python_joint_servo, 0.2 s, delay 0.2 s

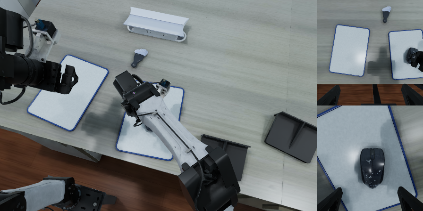R joints 50 122 104 -65 14 66, 316 61 92, 26 -7 -96, -30 -95 -1, 86. L joints 14 78 98 -83 6 12, 282 298 307, 46 1 -89, 1 -100 -1, 95. Camera 60 -33 807, 38 10 -92, 26 -96 0
right.servo_j([0.872, 2.131, 1.821, -1.141, 0.241, 1.160])
right.gripper.move(0.086)
left.servo_j([0.241, 1.360, 1.713, -1.451, 0.107, 0.204])
left.gripper.move(0.095)

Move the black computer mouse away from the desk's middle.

right.servo_j([0.842, 2.166, 1.689, -0.973, 0.241, 1.153])
right.gripper.move(0.081)
